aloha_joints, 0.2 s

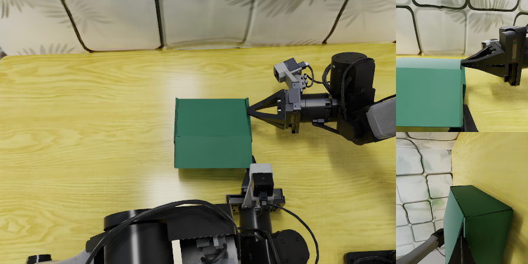R joints 15 110 36 39 -63 57, 309 -70 69, 14 96 -24, -2 -24 -97, 0. L joints -85 132 49 63 -82 -22, 204 -54 54, 100 -6 -4, -6 -100 4, 1. Camera 5 65 635, 42 -3 -91, -5 -100 1
[-1.479, 2.297, 0.860, 1.102, -1.426, -0.383, 0.01, 0.256, 1.916, 0.636, 0.684, -1.106, 0.995, 0.00]

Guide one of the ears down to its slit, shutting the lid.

[-1.475, 2.321, 0.853, 1.162, -1.405, -0.357, 0.00, 0.257, 1.917, 0.638, 0.668, -1.106, 1.001, 0.00]
